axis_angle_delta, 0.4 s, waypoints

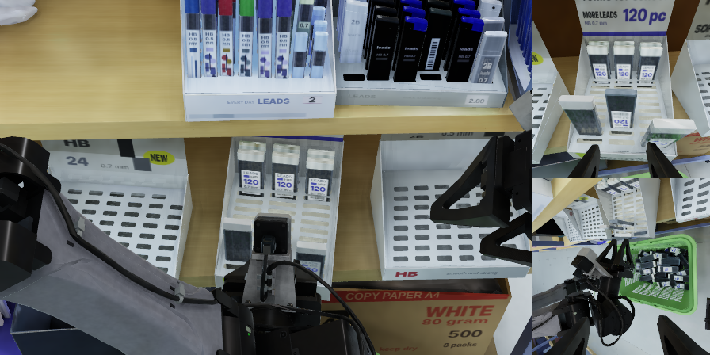R 107 -167 260, 28 61 -74, -6 -76 -65, 63. L 187 -9 83, 95 -9 -31, -9 -100 2, 43. Camera -251 9 717, 67 -1 -74, -1 -100 1

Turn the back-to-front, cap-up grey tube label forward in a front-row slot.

right position: -0.1 0.0 0.0; rotation: 0.15 0.74 -0.66 0.6; gripper: 6.4
left position: 1.4 4.6 -1.5; rotation: 0.05 -0.96 -0.27 7.0; gripper: 4.0
